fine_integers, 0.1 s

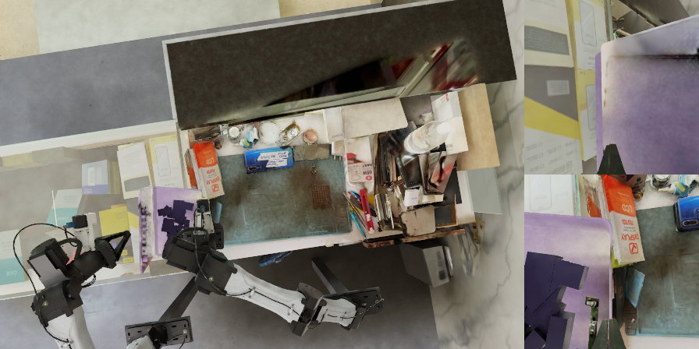R 345 87 210, 51 10 -86, -9 -98 -17, 3. L 344 277 280, 45 -66 -61, -7 -70 71, 0. Camera 401 -88 1298, 4 -1 -100, -15 -99 0
34516,8721,21036,-28936,2027,-7831,270,34445,27714,28042,22830,1517,5736,0

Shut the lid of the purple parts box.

34416,8763,19189,-29429,2007,-8057,0,34447,27715,28049,22815,1506,5747,0
